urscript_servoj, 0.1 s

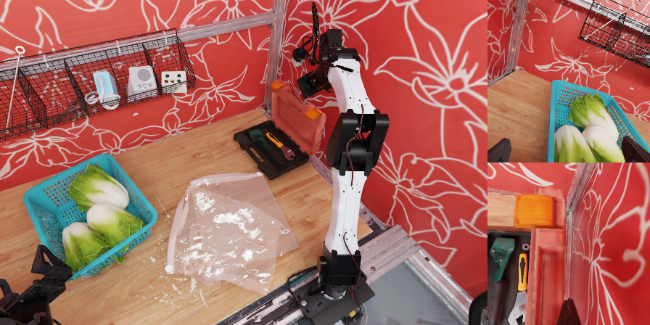R joints -29 127 134 -59 -11 -32, 502 -548 242, 64 -13 -76, 4 -98 20, 0. L joints -15 37 10 25 -24 -21, 284 293 214, 99 15 -3, 15 -92 36, 94. Camera -88 2 742, 59 -32 -75, -47 -88 1
servoj([-0.5041, 2.2097, 2.3424, -1.0262, -0.1894, -0.5599]) # right
rq_move(255) # right
servoj([-0.2693, 0.6502, 0.1764, 0.4416, -0.4130, -0.3669]) # left
rq_move(0) # left

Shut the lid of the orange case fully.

servoj([-0.4870, 2.1552, 2.1480, -0.8969, -0.1859, -0.5648]) # right
